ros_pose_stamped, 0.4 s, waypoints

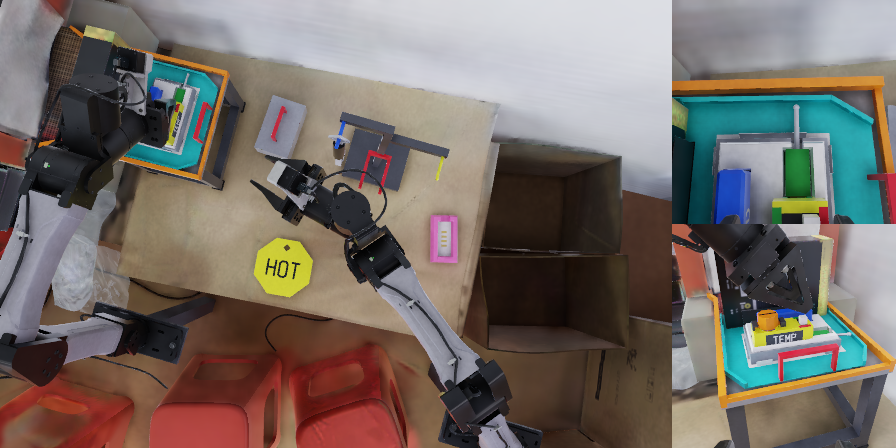R 385 180 258, 25 96 -10, 97 -25 0, 44. L 455 394 244, 67 0 -74, 1 -100 0, 41. Camera 290 26 1010, 6 2 -100, 28 -96 0
right_pose: {position: {x: 0.3847, y: 0.1796, z: 0.2582}, orientation: {x: -0.587, y: -0.455, z: -0.528, w: 0.412}}
right_gripper: {position: 0.0443}
left_pose: {position: {x: 0.4546, y: 0.3943, z: 0.2439}, orientation: {x: -0.933, y: -0.005, z: -0.359, w: 0.000}}
left_gripper: {position: 0.0414}

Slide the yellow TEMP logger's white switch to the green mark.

right_pose: {position: {x: 0.3848, y: 0.1796, z: 0.2583}, orientation: {x: -0.587, y: -0.455, z: -0.529, w: 0.412}}
right_gripper: {position: 0.0438}
left_pose: {position: {x: 0.4582, y: 0.3941, z: 0.2259}, orientation: {x: -0.940, y: -0.006, z: -0.341, w: 0.000}}
left_gripper: {position: 0.0418}
